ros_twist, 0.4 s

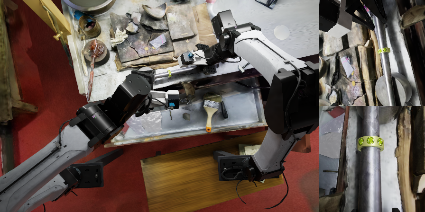R 365 -115 33, -13 66 -74, 98 20 0, 33. L 289 14 154, 56 -44 -70, -77 5 -64, 63. Camera 142 1 753, 12 -1 -99, -5 -100 0

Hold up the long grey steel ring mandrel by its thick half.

right_twist: {linear: {x: -0.004, y: 0.001, z: 0.015}, angular: {x: 0.02, y: 0.00, z: -0.01}}
right_gripper: {position: 0.000}
left_twist: {linear: {x: 0.000, y: 0.000, z: 0.000}, angular: {x: 0.00, y: 0.00, z: 0.00}}
left_gripper: {position: 0.062}
